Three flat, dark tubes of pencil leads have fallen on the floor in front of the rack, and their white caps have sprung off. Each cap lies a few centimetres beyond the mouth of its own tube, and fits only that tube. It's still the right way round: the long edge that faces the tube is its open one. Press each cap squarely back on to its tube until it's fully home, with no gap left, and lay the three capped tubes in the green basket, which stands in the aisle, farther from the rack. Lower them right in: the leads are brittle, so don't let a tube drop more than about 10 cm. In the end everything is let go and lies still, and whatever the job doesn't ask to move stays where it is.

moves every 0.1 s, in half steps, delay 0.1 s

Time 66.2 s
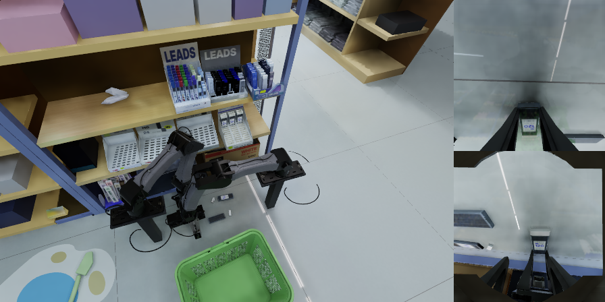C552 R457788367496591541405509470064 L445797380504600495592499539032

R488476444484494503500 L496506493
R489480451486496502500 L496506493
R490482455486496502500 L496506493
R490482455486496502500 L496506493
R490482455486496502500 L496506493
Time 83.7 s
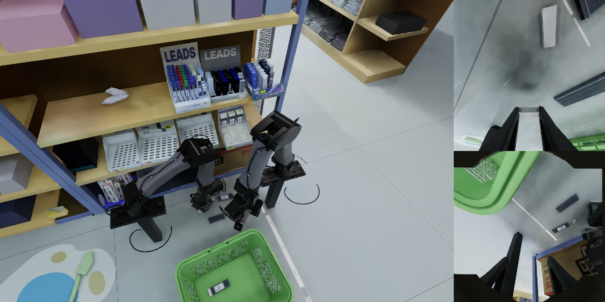C552 R520738355511598517411503545064 L462789373487599489592508461031

R382566532507556499500 L473480518508412482490
R389578531509556498500 L466480516507412483490
R397592529509556498500 L462480515507412483490
R406600526507556496500 L461482516508414485490
R415608524508556493500 L473486515507420486490
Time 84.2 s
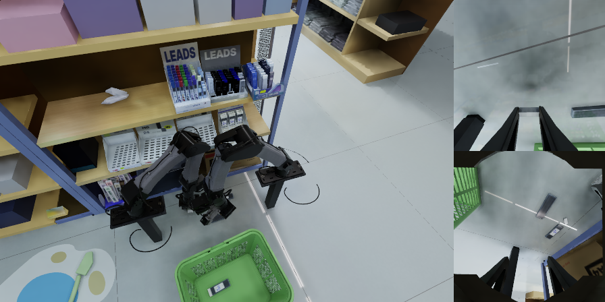C552 R495754360519597514433502574064 L448789374495599488599507515031

R421612522508558493500 L486490512505426488490
R439606519508552491500 L490510506504442489490
R463596519507548486500 L479528497502456490490
R495584515507534483500 L480540486499470493490
R515576514507522483500 L494540490499478493490
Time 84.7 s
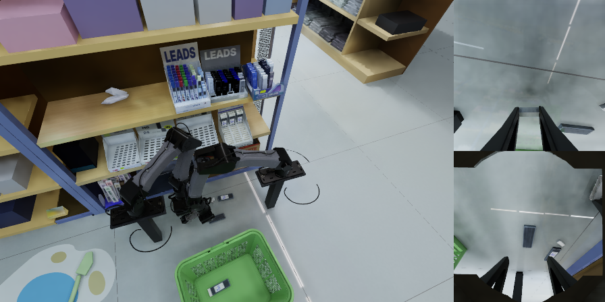C552 R474777362519598509458500591064 L441792376502600492585503552031

R530560511505512482500 L514528504501488492490
R533550511505508482500 L522518510502490490490
R532534509505508485500 L518504505502494490490
R529522509505506488500 L514502501501494492490
R533512511505506488500 L514502501501496492490
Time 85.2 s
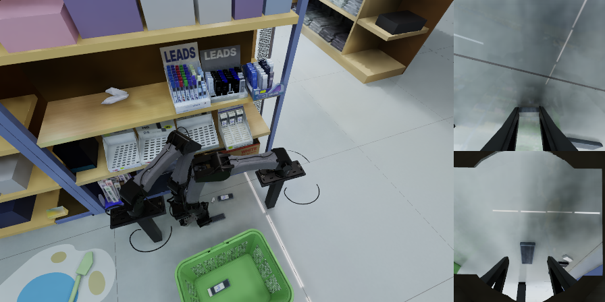C552 R473789362522597509462500593064 L439797375502600491582504558031

R530508511505506488500 L513502499501496492490
R529506509505506488500 L514502501501496492490
R530506511505506488500 L514502501501496492490
R533506511505506488500 L513502499501496492490
R536506511504506486500 L514502501501496492490
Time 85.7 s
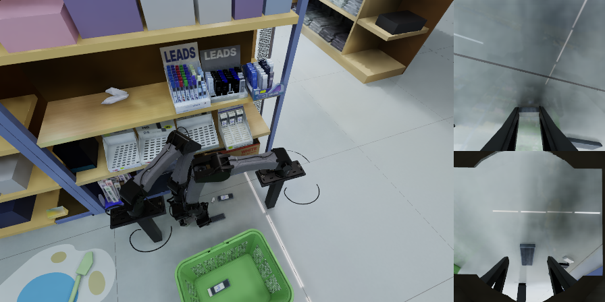C552 R472789362521597509463500593064 L439797375502600491581503558031

R536506511504506486500 L514502501501496492490
R536506511504506486500 L514502501501496492490
R535506512505506488500 L514502501501498492490
R535506512505504488500 L514502501501498492490
R532504512505504488500 L514502501501498492490
R530502511505504488500 L514502501501498492490
R530502511505504488500 L514502501501498492490
R528504510504504489500 L514502501501498492490
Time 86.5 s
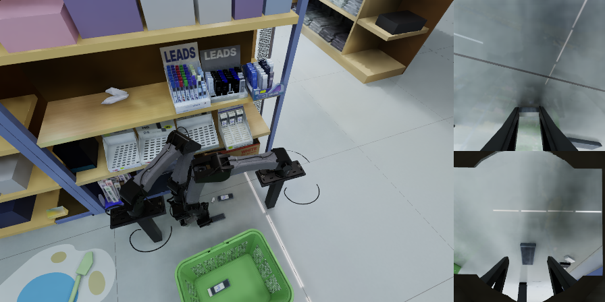C552 R473789362523597509463500593064 L439797375502600491581503558031

R525504510505504490500 L514502501501498492490
R525502510505504490500 L514502501501498492490
R524502509503504492500 L514502501501498492490
R524502509503502492500 L514502501501498492490
R524502509505502490500 L514502501501498492490
R524502509503502492500 L514502501501498492490
R524502509503502492500 L514502501501498492490
R524502509503502492500 L514502501501498492490
R524502509503502492500 L514502501502498493490
R524502509503502492500 L514502501502498493490
R524502509503502492500 L514502501501498492490
R524502509503502492500 L514502501501498492490
R519504507503502492500 L514502501502498493490
R517504507503502495500 L514502501502498493490
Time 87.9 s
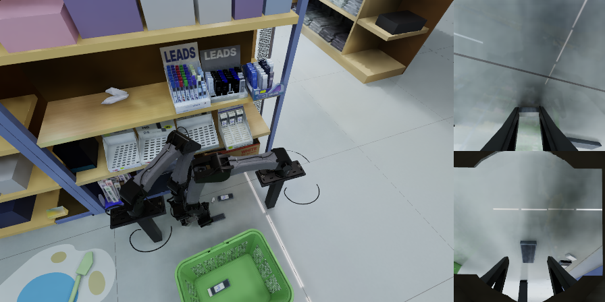C552 R475789363525596510464500593064 L439797375502600491581503558031

R510502505 L514502501502498493490
R503500503 L514502501501498492490
L514502501501498492490
L514502501502498493490
R504510502 L514502501502498493490
R505518503 L514502501502498493490
R505526503 L514502501502498493490
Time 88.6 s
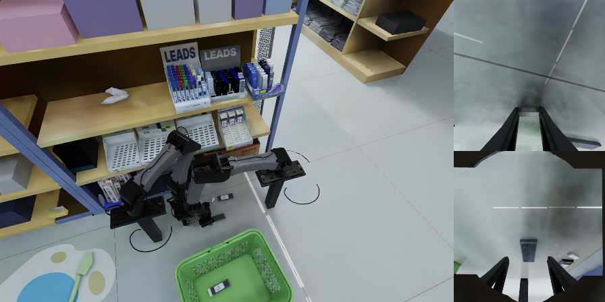C552 R477790363527596510465500594064 L439797375502600491581503558031

R497522500 L514502501501498492490
R486518496 L514502501501498492490
R479514494498500507500 L514502501502498493490
R478514493498500507500 L514502501502498493490
R481514493498500507500 L514502501502498493490
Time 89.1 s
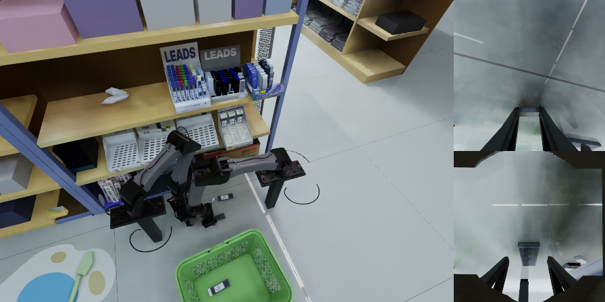C552 R480794364530595511465500594064 L439797375502600491581503559031

R482512495498500507500 L514502501502498493490
R481512493498500507500 L514502501501498492490
R479508492497500508500 L514502501501498492490
R476506491497500508500 L514502501502498493490
R476504491497500508500 L514502501502498493490
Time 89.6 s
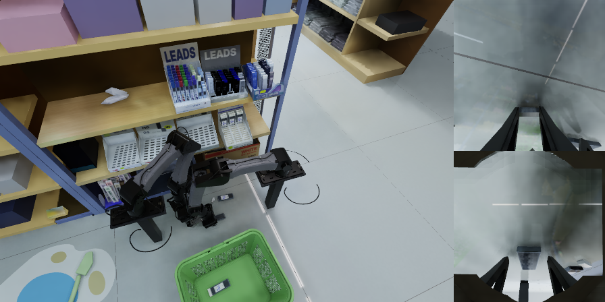C552 R481796365531594511465500594064 L439797375502600491581503559031

R476504491497500508500 L514502501502498493490
R476502491497500508500 L514502501502498493490
R476502491497500508500 L514502501502498493490
R476502491497500508500 L514502501501498492490
R476502491497500508500 L514502501501500492490
R476504491497500508500 L514502501502500493490
R478504493497500508500 L514502501502500493490
R481504493498500507500 L514502501502498493490
R486504493498500507500 L514502501502498493490
R488504495498500507500 L514502501501500492490
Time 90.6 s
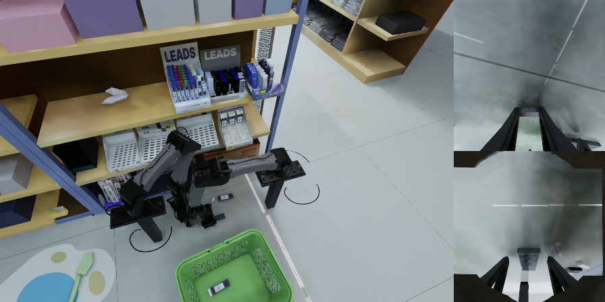C552 R480796364530595511465500594064 L439797375502600491581503559031

R488504495 L514502501501500492490
R489502496 L514502501502500493490
R492502497 L514502501502500493490
R492502497 L514502501502500493490
R492502497 L514502501502500493490
R492502497 L514502501501500492490
R492502497 L514502501501500492490
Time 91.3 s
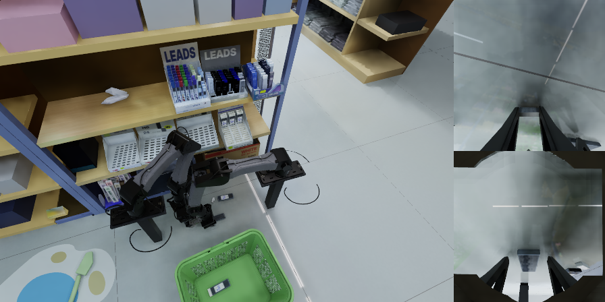C552 R479797364529595511465500594064 L439797375502600491581503559031

R495502497 L514502501502500493490
R496500498 L514502501502500493490
L514502501502500493490
L514502501502500493490
L514502501501500492490
R500500500500500500460 L514502501501500492490
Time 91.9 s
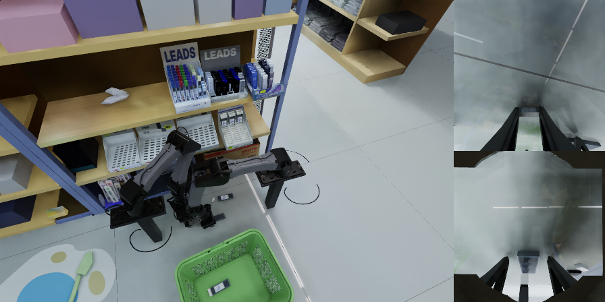C552 R478797364527596510465500594064 L439797375502600491581503559031

R500500500500500500460 L514502501502500493490
R500498500500500500460 L514502501502500493490
R501498502500500500469 L514502501502500493490
R500498500500500500469 L514502501502500493490
R501498502500500500469 L514502501501500492490
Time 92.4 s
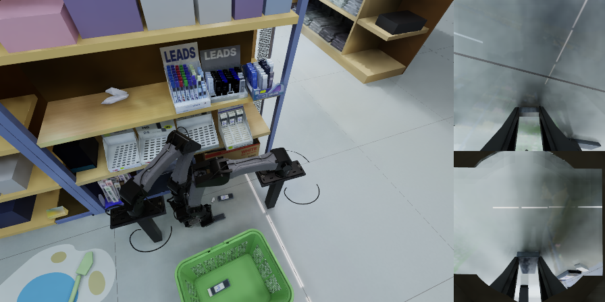C552 R478797364527596510465500594032 L439797375502600491581503559031

R486464496500500503490 L514502501501500492490
R470430489498500507490 L514502501502500493490
R471430488500482506490 L514502501502500493490
R461436483498462507490 L514502501502500493490
R467456486498442504490 L514502501502500493490
R488474492500426497490 L514502501501500492490
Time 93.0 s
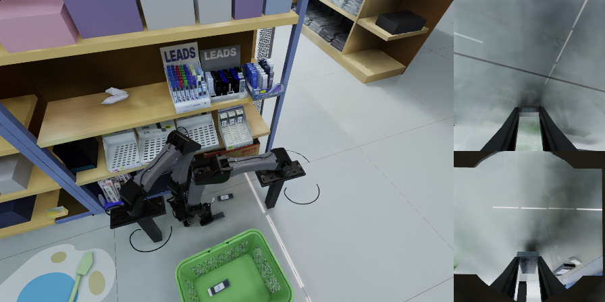C552 R477792363526596510460501592032 L439797375502600491581503559031

R489478494503416497490 L514502501501500492490
R482478495504412499490 L514502501502500493490
R476478494503410500490 L514502501502500493490
R471478494503408503490 L514502501502500493490
R465480491501408504490 L514502501502500493490
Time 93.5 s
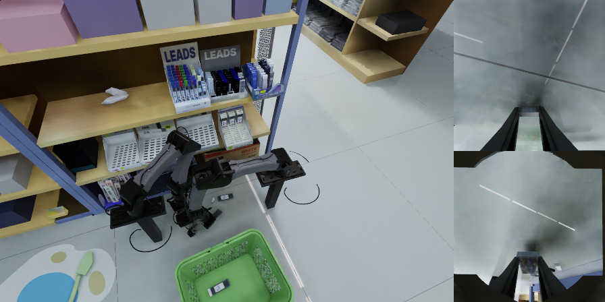C552 R477792361522596520424504565032 L439797375502600491581503559031

R458478489501408507490 L514502501502500493490
R449474484499408508490 L514502501501500492490
R445470479498408510490 L514502501501500492490
R439466476499408511490 L514502501502500493490
R434464473498408513490 L514502501502500493490
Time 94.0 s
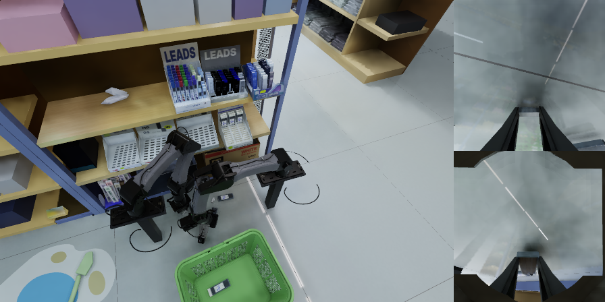C552 R478794361513596526402508520032 L439797375502600491581503559031

R434464473496408514490 L513502502502500493490
R434466473498408513490 L514502501502500493490
R438466475498414513490 L514502501501500492490
R439468473498418513490 L514502501501500492490
R442468473499428514490 L514502501502500493490
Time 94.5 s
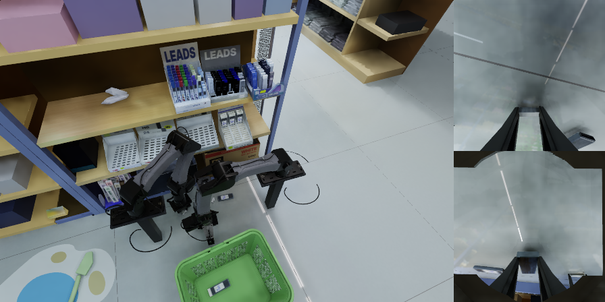C552 R475794359501597526404508472032 L439797375502600491581503559031

R442468473499436514490 L514502501502500493490
R441480472498450515490 L514502501502500493490
R444492472499462514490 L514502501502500493490
R449496475499474514490 L514502501502500493490
R457500479499480511490 L514502501501500492490
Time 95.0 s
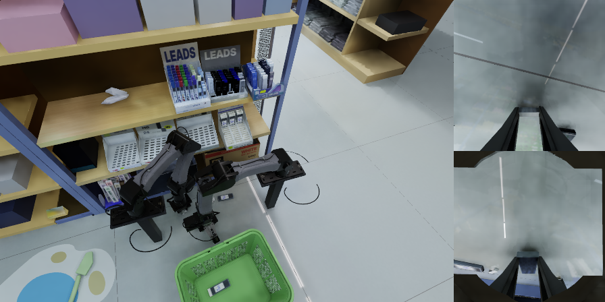C552 R472795358492597522416506446032 L439797375502600491581503559031

R468500485501486510490 L514502501501500492490
R481502490502488506490 L514502501502500493490
R486502493504490505490 L514502501502500493490
R488502492504490505490 L514502501502500493490
R485500492504492505490 L514502501502500493490
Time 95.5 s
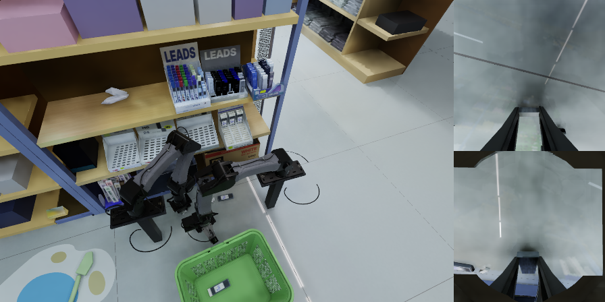C552 R469795356489597521418503443032 L439797375502600491581503559031

R485500492502492506490 L514502501502500493490
R485498492502492506490 L514502501501500492490
R486498493504492505490 L514502501501500492490
R486500493504492505490 L514502501502500493490
R486500493504492505490 L514502501502500493490
R486498493504492505490 L514502501502500493490
R486498493504492505490 L514502501502500493490
R486498493504492505490 L514502501502500493490
R489498494504492505490 L514502501501500492490
R488498495504492505490 L514502501501500492490
R488500495504494505490 L514502501502500493490
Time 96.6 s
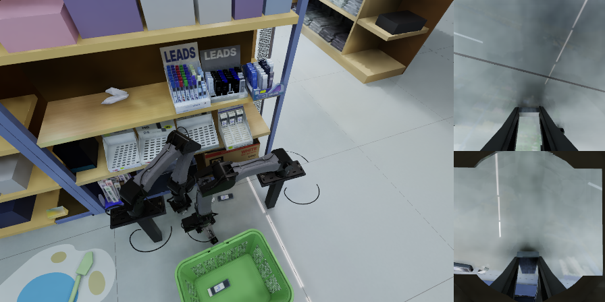C552 R469795356488597521419503442032 L439797375502600491581503559031

R489500496503494503490 L514502501502500493490
R489500496503494503490 L514502501502500493490
R490498498503494503490 L514502501502500493490
R490500498503496503490 L514502501502500493490
R490500498503496503490 L514502501501500492490
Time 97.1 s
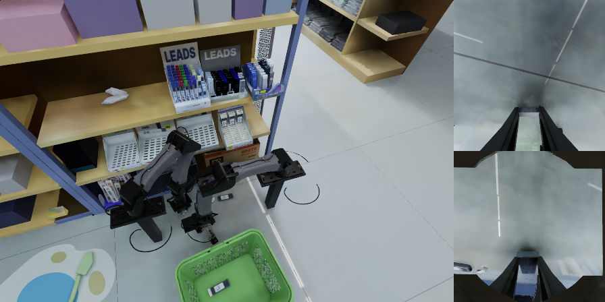C552 R468795356488597521419502441032 L439797375502600491581503559031

R490500498503496503490 L514502501501500492490
R492500497503496503490 L514502501502500493490
R493500498503496503490 L514502501502500493490
R492500497503496503490 L513502502502500493490
R496504498 L522484513505500490490
R500506500501500502490 L531468526508500488490
R500506500 L540462518505500488490
R497504500 L546458510501500486490
R496504498 L549464495498498489490
R495506497 L548472476492500494490
R495506497 L552480471492500497490
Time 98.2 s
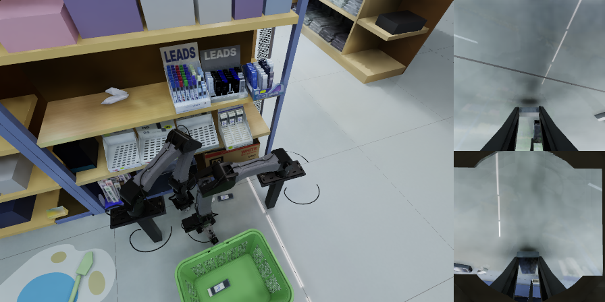C552 R469796356488597521419503441032 L444795378506600494581499559031

R493506498 L557484480492498497490
R492506497 L554488492496496495490
R492506497 L547492496496494495490
R497508497 L530494498496496498490
R503510497 L513498494496496501490
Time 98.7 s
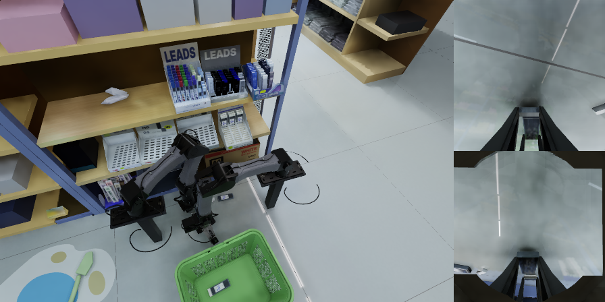C552 R468796356488597522419503441032 L452795376507600494581498559031

R511514501499498498490 L502500487494498502490
R520518501499498496490 L497500481494500502490
R521520503 L493500477493500504490
R525522505499500493490 L492500475493500504490
R531526505499500493490 L494500478493500504490
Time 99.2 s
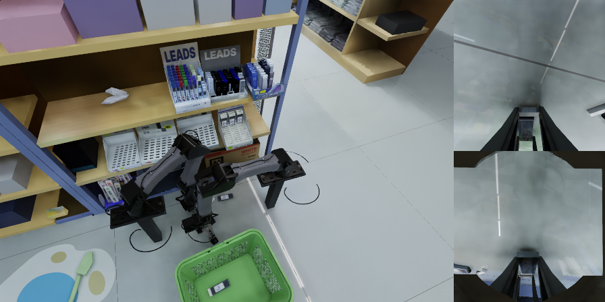C552 R468796356487597522419503441032 L454796377507600495580497560031

R535528507498500491490 L496500480494502502490
R541532507498500489490 L494500478494502502490
R543534507497500487490 L493500477493502504490
R543532507497500487490 L494500478494502502490
R543530507497500487490 L494498478494502502490
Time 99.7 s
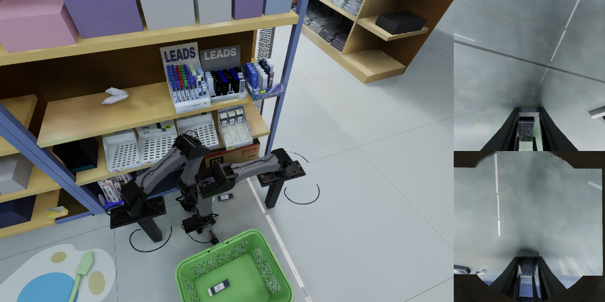C552 R468797356487597522419502441032 L454797377507600495580498560031

R543530507497500487490 L494498478494502502490
R543530507497500487490 L494498478494502502490
R543530507497500487490 L494498478494502502490
R543530507497500487490 L494498478494502502490
R543530507498500486490 L495498483494502502490
R543530507498500486490 L495500486494500502490
R543530507497500487490 L494500487
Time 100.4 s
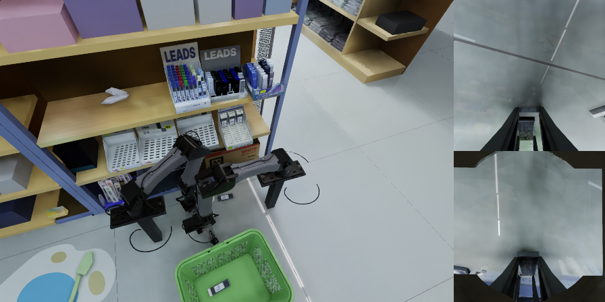C552 R468797356487597522419502441032 L454797377507600494580498559031

R543530507497500487490 L492500488
R543530507498500486490 L492500488
R543530507498500486490 L492500488
R543530507497500487490 L492500488
R543530507497500487490 L492500488
R543528507497500487490 L494500490
R543530507498500486490 L494500490
R543530507497500487490 L495498491
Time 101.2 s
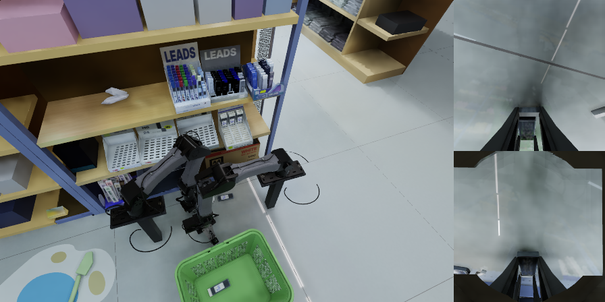C552 R468797356487597522419502441032 L454797376506600494580499560031

R543530507497500487490 L498500494
R543530507498500486490 L498500494
R543528507497500487490
R543530507497500487490
R543530507498500486490
R543530507497500487490
R543530507497500487490
R543530507498500486490
R543528507497500487490
R543528507497500487490 L507496499500500497490
R543530507498500486490 L515494502
R543530507498500486490 L520492504502500496490
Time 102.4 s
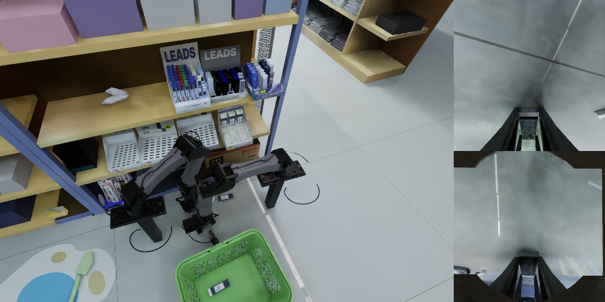C552 R468797356487597522419502441032 L453797375506600493580500560031

R543530507498500486490 L522492507
R543530507497500487490 L524492506502500493490
R543530507497500487490 L525492502502500493490
R543530507498500486490 L525492502502500493490
R543530507498500486490 L525490502501502492490
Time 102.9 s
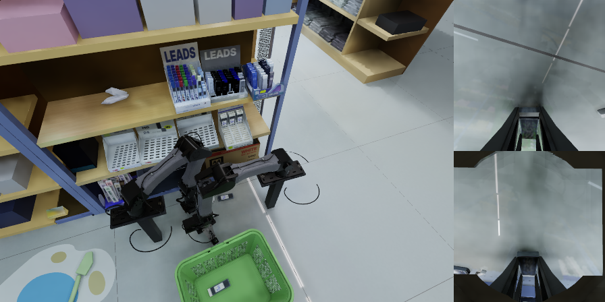C552 R468797356487597522419502441032 L454797374505600492580501560031

R543530507497500487490 L528490499496502490490
R543528507497500487490 L528490499496502490490
R543530507498500486490 L527490498496502490490
R543530507498500486490 L527490498496502490490
R543528507498500486490 L527490498496502490490
R543528507497500487490 L528490499496502490490
R543530507498500486490 L528490499496502490490
R543530507498500486490 L527490498496502490490
R543530507497500487490 L527490498496502490490
R553536515500500484490 L526492490495504488490
R561542521500500482490 L524494482495508488490
R572550525501502480490 L530492476492508485490
R580554528501502477490 L534490473493510483490
R586558528500500476490 L539490469490510479490
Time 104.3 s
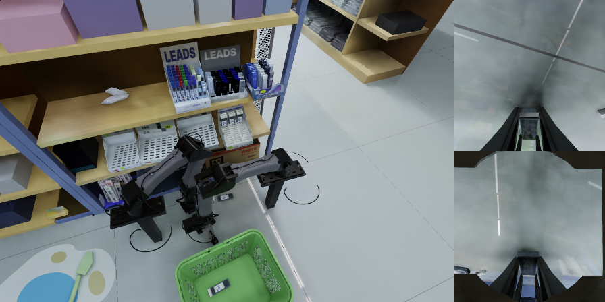C552 R468797356487597522419502441032 L454797374504600494580500560031

R587558530500502476490 L539490469487510479490
R586558531503500476490 L542488463486510478490
R586558534503502476490 L547488459483510475490
R584558535503502476490 L550486454482512473490
R586558534503502476490 L550488454480512475490
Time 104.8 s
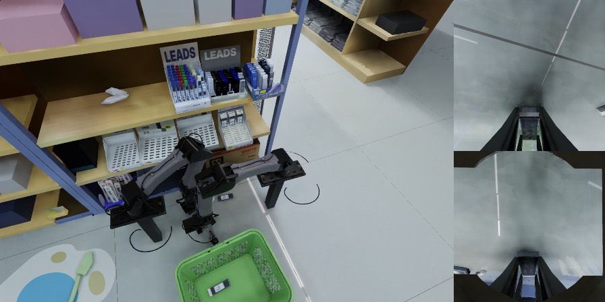C552 R468797356487597522419502441032 L454797374505600495581499559031

R584556535504502478490 L548488455479508476490
R584556538504502478490 L549486452476504473490
R584556538504502478490 L549488452473500478490
R584556538504502478490 L549488452471496483490
R581556538504502478490 L547488454470500484490
